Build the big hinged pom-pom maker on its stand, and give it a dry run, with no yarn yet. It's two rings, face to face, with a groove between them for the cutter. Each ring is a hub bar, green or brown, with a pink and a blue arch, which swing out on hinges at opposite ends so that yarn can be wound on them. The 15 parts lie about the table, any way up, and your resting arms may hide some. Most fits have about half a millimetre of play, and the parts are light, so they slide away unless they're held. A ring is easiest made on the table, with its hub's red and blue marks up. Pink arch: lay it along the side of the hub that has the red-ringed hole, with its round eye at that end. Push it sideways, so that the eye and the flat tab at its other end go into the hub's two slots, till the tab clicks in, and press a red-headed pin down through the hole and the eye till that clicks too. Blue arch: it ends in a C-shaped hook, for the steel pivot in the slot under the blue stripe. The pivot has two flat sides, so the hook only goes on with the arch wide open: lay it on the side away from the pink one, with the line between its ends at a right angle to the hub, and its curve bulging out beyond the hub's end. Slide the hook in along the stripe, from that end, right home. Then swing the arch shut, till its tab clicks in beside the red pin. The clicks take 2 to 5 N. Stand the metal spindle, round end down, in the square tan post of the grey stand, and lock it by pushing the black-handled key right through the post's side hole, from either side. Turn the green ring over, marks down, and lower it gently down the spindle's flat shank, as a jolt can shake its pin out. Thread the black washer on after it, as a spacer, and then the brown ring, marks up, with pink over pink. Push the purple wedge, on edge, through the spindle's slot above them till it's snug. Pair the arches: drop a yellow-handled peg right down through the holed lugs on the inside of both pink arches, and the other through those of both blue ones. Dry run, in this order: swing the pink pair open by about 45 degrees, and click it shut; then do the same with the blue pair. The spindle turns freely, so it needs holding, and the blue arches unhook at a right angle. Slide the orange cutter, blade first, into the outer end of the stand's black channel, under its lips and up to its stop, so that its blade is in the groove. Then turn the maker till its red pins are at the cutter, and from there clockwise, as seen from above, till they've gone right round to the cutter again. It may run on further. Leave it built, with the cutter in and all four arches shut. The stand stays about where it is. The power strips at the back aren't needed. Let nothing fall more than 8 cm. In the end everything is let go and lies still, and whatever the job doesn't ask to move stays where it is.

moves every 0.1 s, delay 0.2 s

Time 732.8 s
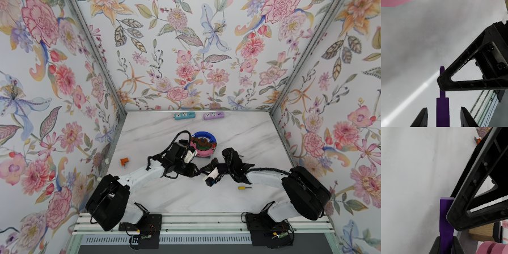C551 R516702343415551515465425556010 L511699339572570503564436457032

L502503503
L502502503
L501502503
L500502503
L500501503
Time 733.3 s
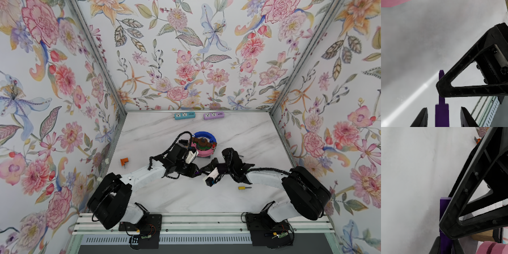C551 R516702343415551515465425556010 L513700339572570503564436457032

L499501502
L499501502
L499502502
L499501502
L499501502
L499501502
L499501502
L499501502
L499501502
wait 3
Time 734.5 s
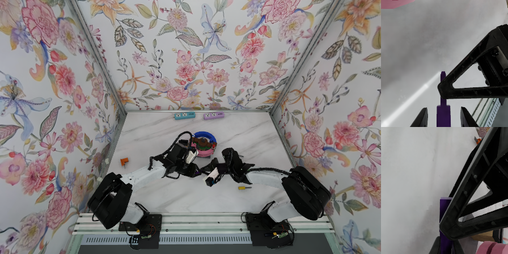C551 R516702343415551515465425556010 L513700340571570504564437457032

hold
L500500501500500500469
L500500501500500500469
L500500500500500500488
L500500500500500500489
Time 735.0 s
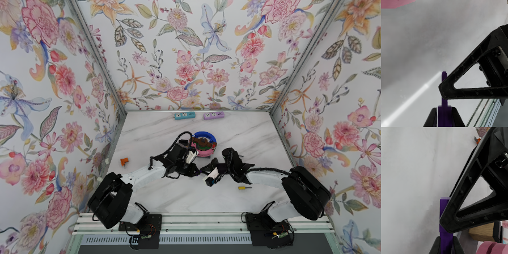C551 R516702343415551515465425556010 L513701340571570504565437457012

L500500500500500500489
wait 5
R500500500500500500515
R500500500500500500515
R500500500500500500512
hold
hold
hold
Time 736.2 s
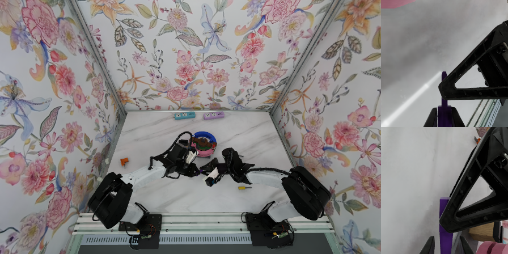C551 R516702343415551515465425556024 L513701340571570504565437457012

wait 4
R506496499500500500515
R513492498500500500515
R520489496500500500509 L494496503501499501490
R522488494 L489493505502499502490
R521494495498499499538 L478489512505498505490
R519500498495501498538 L468483520509497507490
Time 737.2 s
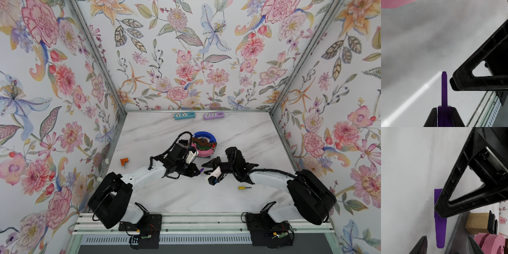C551 R520698344415549517467424556039 L512701340571570504565437458012

R515505499494501498520 L470479522511497507490
R522504504491505500500 L471476525515497509490
R530500510488508502500 L471477526516496512490
R526499509489507502500 L477481521513497510490
R525498508487508503500 L481479523515496511490
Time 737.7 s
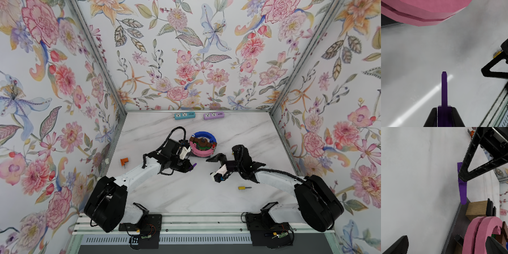C551 R528697347416550519471427562077 L502698347564576514572446457012

R526497508484510503500 L485478523516495513490
R529494513482513505500 L493475525519493515490
R529491516482515505500 L501471526521492516490
R522489516482514506500 L514470523521492516490
R519489515481514506500 L521471523521490516490
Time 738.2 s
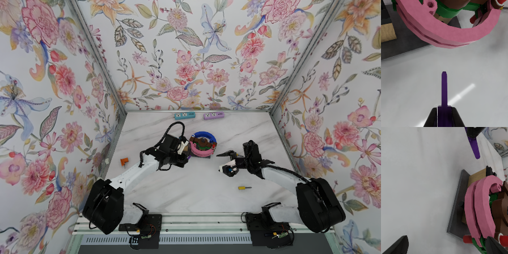C551 R541698353418551526485438577077 L497693355550581530582466454012

R516490514481515506500 L526478524518489515490
R514493513480515506500 L527484524516488514490
R509497508484511505500 L515488520512489509490
R507497509483511505500 L508493521509490505490
R506496511483513505500 L504496523507492503490
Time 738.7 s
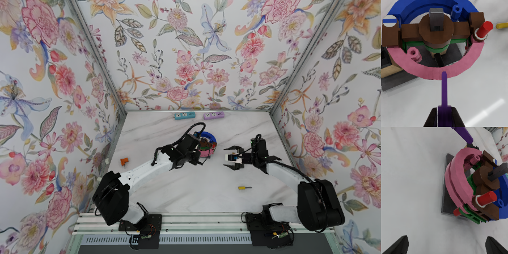C551 R549694359420551532506453588077 L510687360534580549587492452012

R504496510486510504500 L505495522506494501490
R504495512485512504500 L507494519505496499490
R504497514483515503500 L506492517505497498490
R502496516481518503500 L505489515505497497490
R501497517481519503500 L503489513504497498490
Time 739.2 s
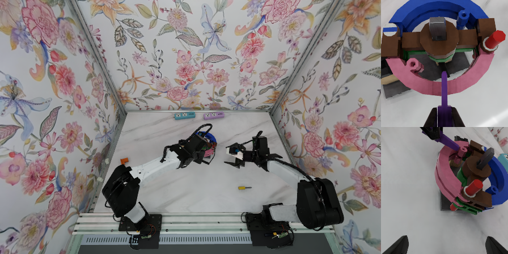C551 R550693362421551534520469593077 L512690364527580553590499456012

R501499514485515502500 L501488511504497498490
R499500511487513502500 L501488511504497498490
R497500510488512501500 L501488510504497498490
R495498511489512501500 L500489510503497498490
R496497512491510501500 L500489510503497498490
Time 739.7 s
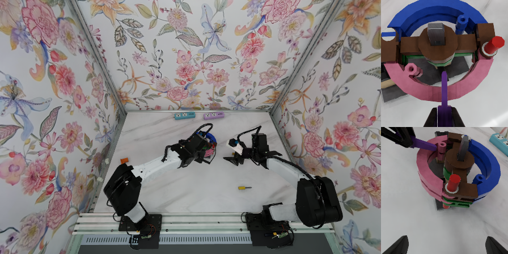C551 R551692366425554538537487592077 L513690365527580554590499456012

R497498511491510500500 L500489509503497498490
R497498511492509500500 L501489509503497498490
R497498509494507500500 L501489509503497498490
R499499507496505499500 L501489509503497498490
R500500506498503498500 L501489509503497499490
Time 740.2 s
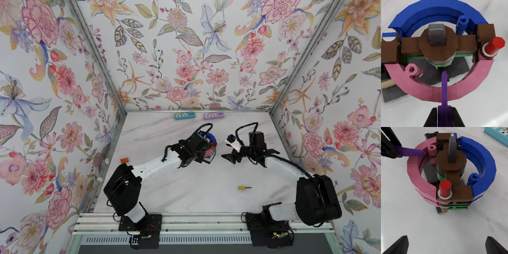C551 R549691368427556539546498589077 L513690365527579554590499456012

R500499505499502498500 L501489509503497499490
R500499505 L500491507503498499490
R499498505 L498494505
R499498505 L498495505
R499498505 L498495505
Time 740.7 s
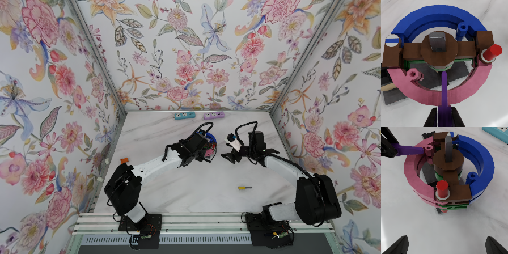C551 R549691369428557540548500587077 L514689367527578556590499457012

R499498505 L498495505
R499498505 L498495504
R500499504 L498495504
R500501502 L499495504
L499495504
L499496504
L499496504
